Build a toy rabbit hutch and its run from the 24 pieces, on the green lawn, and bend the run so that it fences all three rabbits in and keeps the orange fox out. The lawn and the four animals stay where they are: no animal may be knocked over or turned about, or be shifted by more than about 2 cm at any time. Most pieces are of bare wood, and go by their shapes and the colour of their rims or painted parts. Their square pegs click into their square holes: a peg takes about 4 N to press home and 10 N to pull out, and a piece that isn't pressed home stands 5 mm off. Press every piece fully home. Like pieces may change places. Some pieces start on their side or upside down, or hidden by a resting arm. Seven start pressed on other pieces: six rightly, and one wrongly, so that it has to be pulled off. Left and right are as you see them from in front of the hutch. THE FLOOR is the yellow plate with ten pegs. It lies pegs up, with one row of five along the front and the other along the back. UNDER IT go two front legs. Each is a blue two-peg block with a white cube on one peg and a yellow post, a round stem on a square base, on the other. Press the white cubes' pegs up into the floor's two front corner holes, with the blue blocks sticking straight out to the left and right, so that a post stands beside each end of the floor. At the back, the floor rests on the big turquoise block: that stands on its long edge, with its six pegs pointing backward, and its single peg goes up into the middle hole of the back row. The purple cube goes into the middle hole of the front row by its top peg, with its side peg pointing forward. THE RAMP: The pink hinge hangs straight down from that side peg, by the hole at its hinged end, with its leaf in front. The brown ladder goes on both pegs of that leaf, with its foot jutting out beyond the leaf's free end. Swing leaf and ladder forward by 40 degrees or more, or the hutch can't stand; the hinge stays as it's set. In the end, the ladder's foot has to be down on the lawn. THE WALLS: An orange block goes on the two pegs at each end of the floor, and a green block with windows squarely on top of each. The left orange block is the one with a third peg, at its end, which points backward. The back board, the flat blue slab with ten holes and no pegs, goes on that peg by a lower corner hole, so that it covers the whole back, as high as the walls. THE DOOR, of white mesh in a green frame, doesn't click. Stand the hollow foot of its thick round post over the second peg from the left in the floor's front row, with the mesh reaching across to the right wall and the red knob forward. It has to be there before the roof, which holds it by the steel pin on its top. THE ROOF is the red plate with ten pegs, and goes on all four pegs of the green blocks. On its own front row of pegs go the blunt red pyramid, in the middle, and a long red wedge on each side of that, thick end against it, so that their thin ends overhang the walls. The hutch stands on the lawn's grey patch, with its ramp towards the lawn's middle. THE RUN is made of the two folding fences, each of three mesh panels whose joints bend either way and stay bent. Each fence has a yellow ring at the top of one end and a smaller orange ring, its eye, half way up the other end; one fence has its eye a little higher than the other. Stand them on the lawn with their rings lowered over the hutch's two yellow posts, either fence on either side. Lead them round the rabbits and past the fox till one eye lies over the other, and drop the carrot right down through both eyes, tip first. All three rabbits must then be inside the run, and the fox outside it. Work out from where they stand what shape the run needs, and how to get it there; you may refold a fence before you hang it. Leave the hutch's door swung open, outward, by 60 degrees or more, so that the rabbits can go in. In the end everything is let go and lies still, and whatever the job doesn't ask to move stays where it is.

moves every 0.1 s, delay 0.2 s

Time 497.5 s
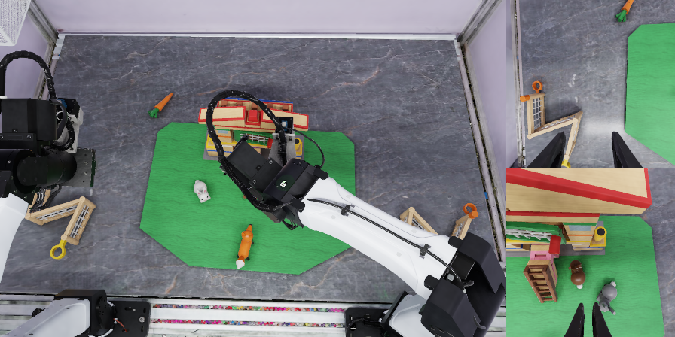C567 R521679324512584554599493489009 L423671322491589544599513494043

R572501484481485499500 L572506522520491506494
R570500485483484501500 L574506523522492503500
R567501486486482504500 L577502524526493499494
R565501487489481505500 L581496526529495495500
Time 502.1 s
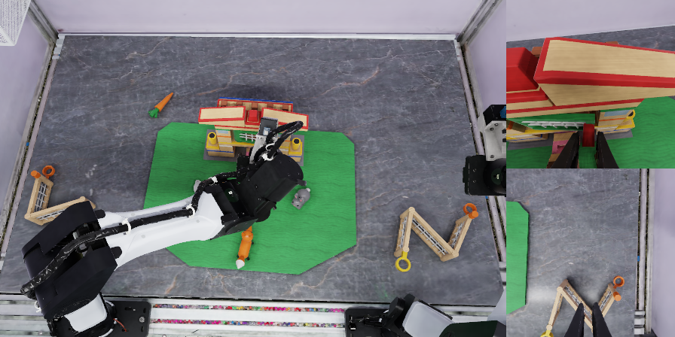C567 R599669316501592540600500498009 L507685338516550585598500482017

L499501499500500500495
L499501499499500500495
L499501499499500500495
L499501499499500500495
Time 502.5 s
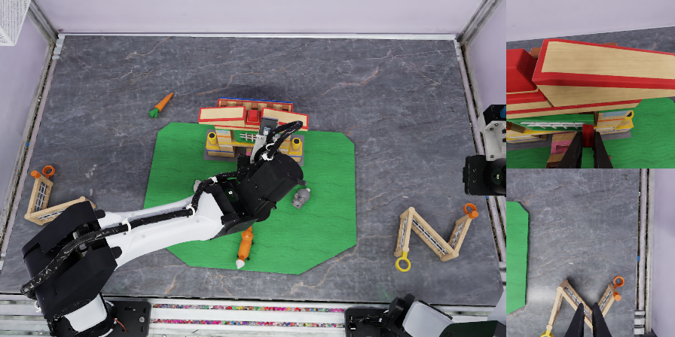C567 R599669316501592540600500498009 L508685338516550585598500482011

L499501499499500500495
L499501499499500500509
hold
hold
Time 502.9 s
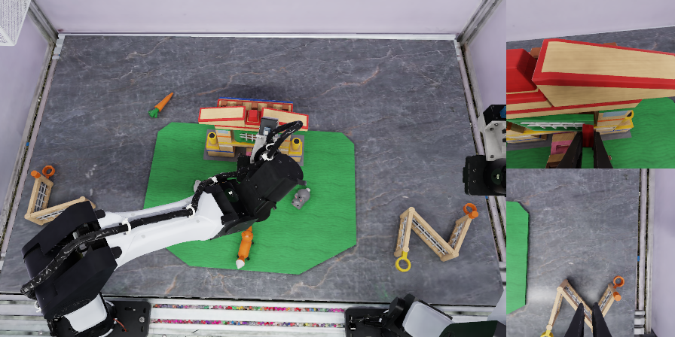C567 R599669316501592540600500498009 L508685338516550585598500482011

hold
L500500498500503500500
L500500497500505500500
L499500496500507500500
L498500495500508501500
L499499494500511501500
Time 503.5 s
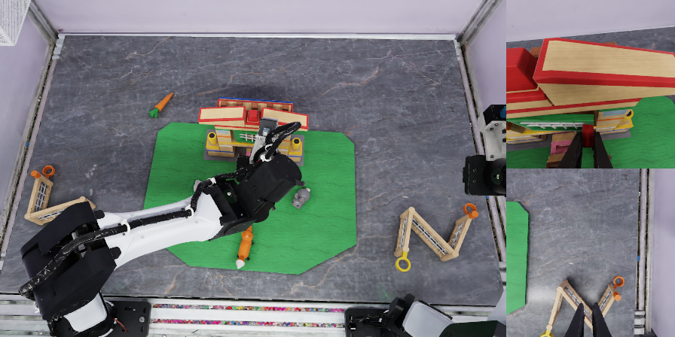C567 R599669316501592540600500498009 L507685338518550585598499479011

L500499493500512501500
L500500493499513501500
L500500492499514501500
L499500492500514501500
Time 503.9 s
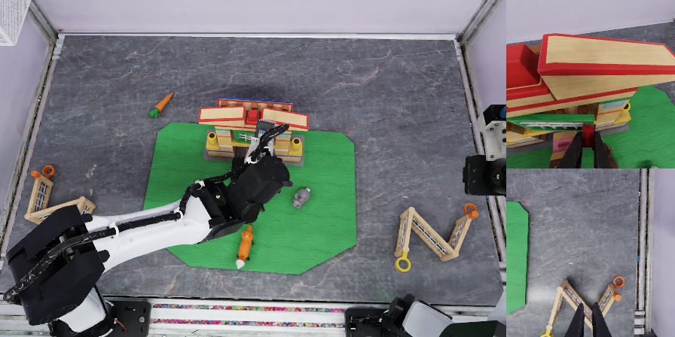C567 R599669316501592540600500498009 L506685336526550583595499470011

L499501491500515501500
L499501491500514501500
L498501491500514501500
L498501491500514501500
